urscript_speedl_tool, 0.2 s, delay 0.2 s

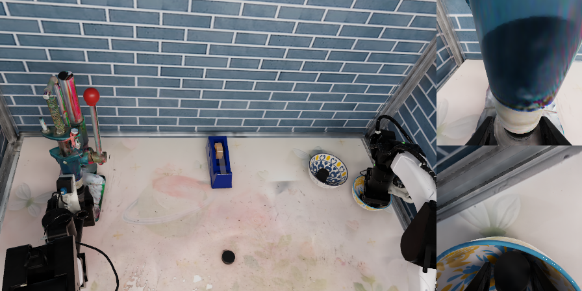R 592 860 556, 28 96 4, -27 12 -95, 44. L -246 826 484, -16 21 96, 99 0 16, 54. Camera 888, 11 77 63, 99 -14 0

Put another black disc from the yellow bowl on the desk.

speedl(in_tool([0.001, -0.001, 0.003, 0.00, 0.00, 0.00]), a=5) # right
rq_move(139) # right
speedl(in_tool([0.000, 0.000, 0.000, 0.00, 0.00, 0.00]), a=5) # left
rq_move(111) # left
